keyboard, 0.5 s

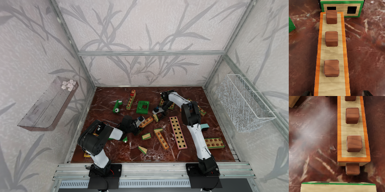R 97 866 492, -58 70 -42, -58 1 81, 63. L -29 866 412, 66 60 46, 57 0 -82, 52. Camera 886, -1 77 64, 100 1 0

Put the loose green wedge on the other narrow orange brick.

R> a1 x42 L> d1 f11 s2 k1 j1
